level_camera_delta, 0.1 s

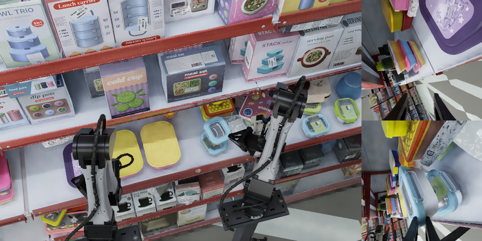R 189 1446 812, -73 48 49, 46 87 -18, 12. L -347 1399 605, -76 53 37, 44 84 -32, 35. Camera 1562, 0 85 52, 100 0 0

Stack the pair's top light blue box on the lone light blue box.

R487505484494497508488 L503496510506503496501
